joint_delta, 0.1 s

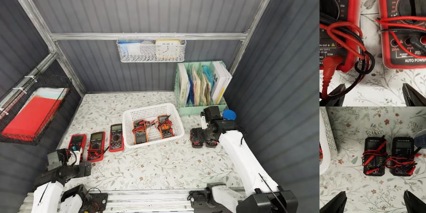R joints 3 70 60 -61 2 3, 263 -291 148, 32 -1 -95, 0 -100 1, 86. L joints 24 37 23 -53 1 19, 146 363 47, 37 13 -92, 11 -99 -10, 84. Camera -52 -58 798, 63 -1 -77, -2 -100 0

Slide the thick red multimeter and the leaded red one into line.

R500500500500500500501 L506518489519509502501
